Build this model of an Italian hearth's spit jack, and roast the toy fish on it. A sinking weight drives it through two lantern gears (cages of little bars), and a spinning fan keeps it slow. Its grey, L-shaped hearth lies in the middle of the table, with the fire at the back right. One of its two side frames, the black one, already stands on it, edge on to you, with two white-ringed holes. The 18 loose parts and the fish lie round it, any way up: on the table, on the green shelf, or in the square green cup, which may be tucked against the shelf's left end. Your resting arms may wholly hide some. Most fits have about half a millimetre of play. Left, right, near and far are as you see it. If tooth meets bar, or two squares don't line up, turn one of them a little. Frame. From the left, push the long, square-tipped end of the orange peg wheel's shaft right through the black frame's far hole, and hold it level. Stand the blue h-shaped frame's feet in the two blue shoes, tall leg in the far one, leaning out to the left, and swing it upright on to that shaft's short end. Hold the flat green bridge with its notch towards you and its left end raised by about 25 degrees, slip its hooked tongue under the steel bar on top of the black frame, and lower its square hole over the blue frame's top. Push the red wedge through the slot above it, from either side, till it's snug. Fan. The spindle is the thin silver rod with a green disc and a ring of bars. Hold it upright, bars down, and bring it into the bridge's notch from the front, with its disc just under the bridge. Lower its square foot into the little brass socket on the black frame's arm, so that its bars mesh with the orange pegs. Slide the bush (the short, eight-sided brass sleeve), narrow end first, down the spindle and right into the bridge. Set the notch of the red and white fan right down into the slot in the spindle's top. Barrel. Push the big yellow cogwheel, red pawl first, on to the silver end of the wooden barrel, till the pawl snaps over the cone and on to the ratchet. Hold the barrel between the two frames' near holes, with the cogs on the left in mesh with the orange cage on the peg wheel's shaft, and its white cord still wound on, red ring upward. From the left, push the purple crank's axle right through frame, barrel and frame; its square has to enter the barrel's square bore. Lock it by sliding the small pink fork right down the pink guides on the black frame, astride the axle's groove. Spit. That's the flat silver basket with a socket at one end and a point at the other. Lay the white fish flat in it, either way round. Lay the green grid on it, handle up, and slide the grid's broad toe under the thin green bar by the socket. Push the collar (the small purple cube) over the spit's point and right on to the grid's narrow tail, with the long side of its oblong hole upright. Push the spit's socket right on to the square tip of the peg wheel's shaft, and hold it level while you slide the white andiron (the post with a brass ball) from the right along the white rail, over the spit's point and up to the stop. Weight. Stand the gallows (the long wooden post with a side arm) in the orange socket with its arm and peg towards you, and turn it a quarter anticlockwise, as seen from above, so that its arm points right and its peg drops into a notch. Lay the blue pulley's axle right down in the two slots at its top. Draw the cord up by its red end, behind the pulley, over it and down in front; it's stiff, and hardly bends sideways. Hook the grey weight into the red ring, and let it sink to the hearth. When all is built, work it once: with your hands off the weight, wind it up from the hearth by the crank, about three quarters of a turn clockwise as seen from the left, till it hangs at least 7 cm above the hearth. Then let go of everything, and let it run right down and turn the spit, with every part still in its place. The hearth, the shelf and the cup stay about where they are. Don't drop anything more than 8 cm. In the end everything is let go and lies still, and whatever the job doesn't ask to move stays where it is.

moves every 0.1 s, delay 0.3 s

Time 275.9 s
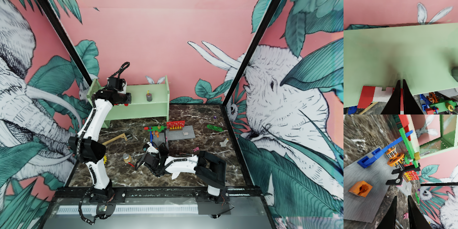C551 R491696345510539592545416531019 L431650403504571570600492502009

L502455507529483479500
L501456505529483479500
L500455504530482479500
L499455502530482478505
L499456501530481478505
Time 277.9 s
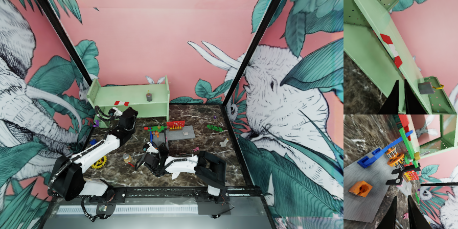C551 R491696345510539592545416531019 L437653386475518595543414528009

L491492501521484478500
L491490501520486480500
L491491502518488483500
L492493503516489484500
L493494503515490485500
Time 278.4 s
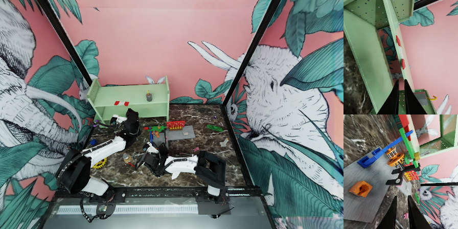C551 R491696345510539592545416531019 L436656385460509591519403517009

L494496504514490486500
L496493503512493488500
L497490503510495491500
L498487502509497493500
L498486502508497495500
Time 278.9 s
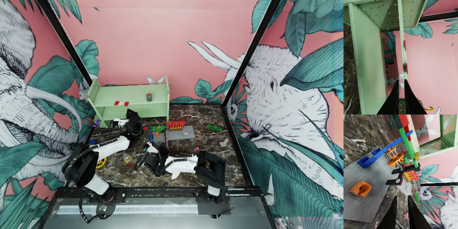C551 R491696345510539592545416531019 L434658386451505587505400508009

L499487503508498495500
L499487503507498496500
L500488503507498496500
L500490502505499497500
L500493501503499498500
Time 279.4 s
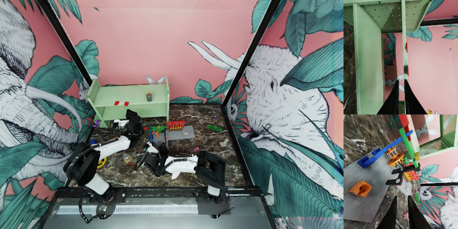C551 R491696345510539592545416531019 L433658386449504586500400505009

L500496501
hold
hold
L500502500
L500502500
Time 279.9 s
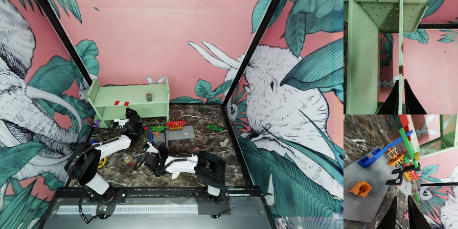C551 R491696345510539592545416531019 L433655386447501585497400499009

L500502500
L500502500
L500502500
L500502500
L500502500
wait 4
L495500507
